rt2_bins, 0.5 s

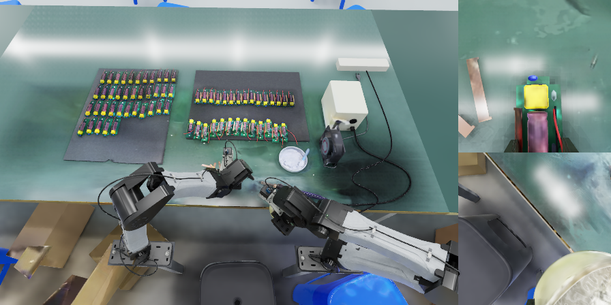R 122 -127 95, 29 35 -89, 77 -64 0, 8. L 286 24 16, 56 -9 -82, -3 -100 9, 28. Camera -105 9 911, 48 2 -88, 3 -100 -1

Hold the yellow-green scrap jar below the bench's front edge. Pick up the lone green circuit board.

0 128 128 128 128 128 128 255 128 146 128 128 128 129 255
